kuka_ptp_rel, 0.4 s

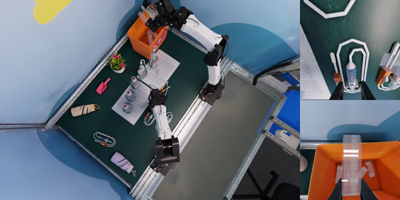R joints 1 121 128 -47 1 0, 577 -300 277, 76 -2 -65, -1 -100 1, 22. L joints -45 108 75 -62 -4 42, 232 89 47, -1 12 -99, -100 -4 0, 29. Camera 211 167 941, 11 -14 -98, -80 -60 0

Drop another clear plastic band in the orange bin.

R: PTP_REL {A1 0.07, A2 -0.10, A3 -0.18, A4 -0.02, A5 0.21, A6 0.16}
R: GRIP(20.3)
L: GRIP(28.4)
